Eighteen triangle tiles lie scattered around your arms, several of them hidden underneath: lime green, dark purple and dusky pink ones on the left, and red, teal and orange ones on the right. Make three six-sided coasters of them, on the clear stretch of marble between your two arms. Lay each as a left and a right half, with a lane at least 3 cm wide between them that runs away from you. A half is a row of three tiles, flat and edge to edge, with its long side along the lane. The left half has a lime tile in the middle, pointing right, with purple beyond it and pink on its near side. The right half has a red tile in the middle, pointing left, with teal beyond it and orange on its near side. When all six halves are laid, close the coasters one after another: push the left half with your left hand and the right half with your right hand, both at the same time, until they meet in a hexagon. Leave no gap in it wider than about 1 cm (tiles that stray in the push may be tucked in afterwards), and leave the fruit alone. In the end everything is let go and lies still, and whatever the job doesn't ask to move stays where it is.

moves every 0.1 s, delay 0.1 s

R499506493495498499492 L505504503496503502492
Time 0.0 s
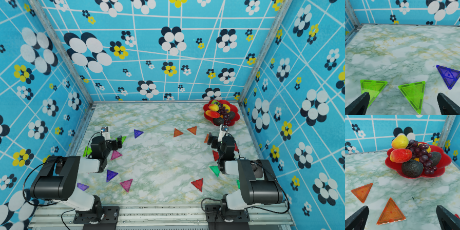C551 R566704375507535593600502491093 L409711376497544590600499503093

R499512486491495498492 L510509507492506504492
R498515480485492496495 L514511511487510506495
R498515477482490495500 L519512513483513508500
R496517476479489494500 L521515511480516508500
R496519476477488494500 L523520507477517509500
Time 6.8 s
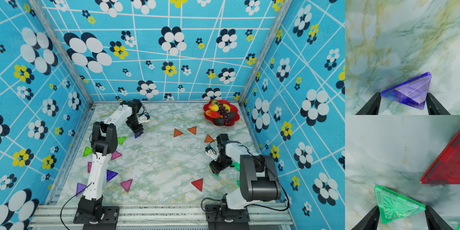C551 R563730332500600498584501554062 L439729395499600498567499426062

R500480500500500500489 L500482500501500499489
R492472501501502500490 L502475500502497499490
R484466505502504500490 L504467500504494498490
R470472506503507500490 L510465500505490498490
R463481504501510500490 L515465498505487498490
R467489502501511500490 L515467498505488498490
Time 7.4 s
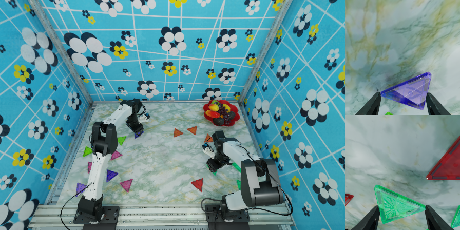C551 R554723331500600498584501554062 L441726394499600498571499430062

R467491504501513500490 L516472497504488498490
R464492506502513500490 L515476498504487498490
R459493507502513500490 L515477497503486498490
R457494508502513500490 L516478497503486498490
R457494509502514501490 L516479496503486498490
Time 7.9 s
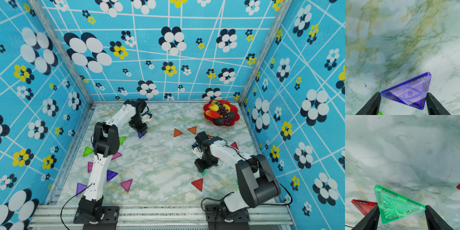C551 R539722330501600497588500547062 L447725391499600498579500439062

R457494509502514501490 L516479497503486498490
R455494508502514501490 L517480497503485498490
R454494508502514501490 L517480497503485498490
R454494508502514501490 L517481497503486498490
R455494508502514501490 L517482497504486498490
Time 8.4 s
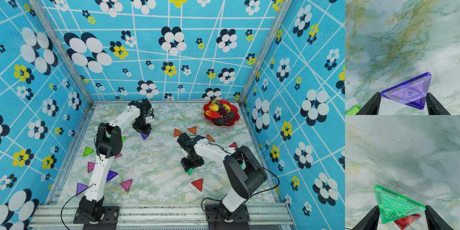C551 R521723331502600497592499538062 L453725389498600497586500450062

R454494507502514501490 L517482497504485498490
R455494506502513501490 L516483497503485498490
R454494506501512501490 L516484497503485498490
R455494506501512501490 L516484498503485498490
R455494506501512501490 L516484498503486498490
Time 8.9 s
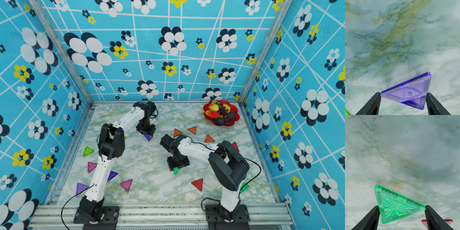C551 R503723332501600498596499528062 L459725386498600497593501462062

R455494504501512501490 L517485497503486498490
R455495504501512501490 L518485497504486498490
R455495504501512500490 L518486498504486498490
R456496504500512500490 L518488498503485498490
R459497503500512500490 L517489498503485498490
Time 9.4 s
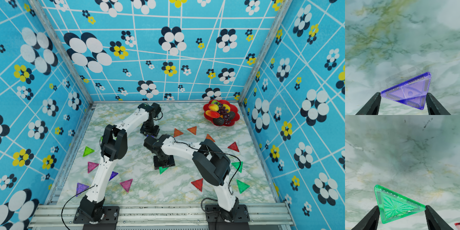C551 R484723332501600499598499518062 L466725383498600497597501475062

R466497503500511500490 L516490499503485498490
R474501502500510500490 L515494501503486498490
R480503502500510500490 L513497502503486498490
R484505502500509500490 L511499502503487498490
R485504503500508500490 L510500502502489499490
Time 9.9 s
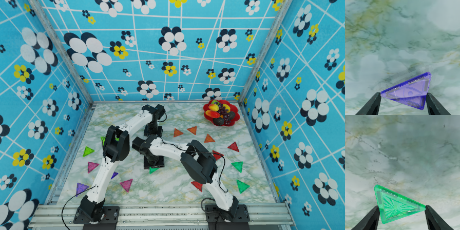C551 R474725332502600498600498507062 L471725381499600498599501488062

R488501503501505501490 L506501502501492499490
R491501504501504501490 L504503502500493499490
R493502503501504501490 L502506502500493500490
R494504504501504502490 L501509502500493500490
R493506504501504502490 L501511502500494500490
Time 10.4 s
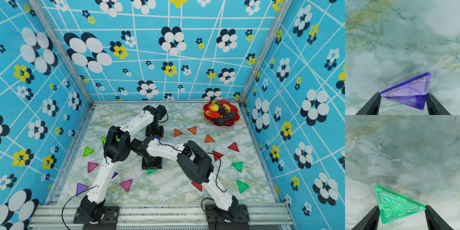C551 R472728332503600497600497502062 L472726381499600499600501495062

R494507504501504502490 L501513501499494500490
R495507503501503501490 L501511500499495500490
R497505502 L500509500499496500490
R498504502 L500506499499497500490
R498502501 L500505499
